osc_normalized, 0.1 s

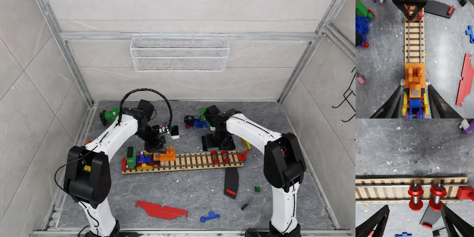R 361 -117 85, 6 0 -100, 6 -100 0, 92. L 334 118 153, 3 -50 -86, -100 -6 0, 46. Camera -120 65 888, 64 -1 -77, 0 -100 1

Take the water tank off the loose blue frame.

[0.067, 0.007, 0.008, 0.013, -0.111, -0.013, -0.98, 0.000, 0.000, 0.000, 0.000, 0.000, 0.000, 0.02]
